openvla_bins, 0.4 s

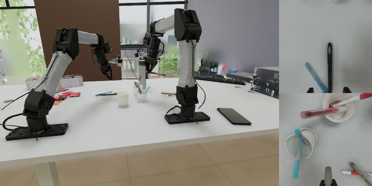R 60 -134 934, -17 90 41, 54 -26 80, 8. L -191 -104 996, 33 85 41, 17 37 -91, 36. Camera 329, 0 -95 -31

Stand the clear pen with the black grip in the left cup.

108 113 106 137 129 135 0 121 131 133 122 123 136 98
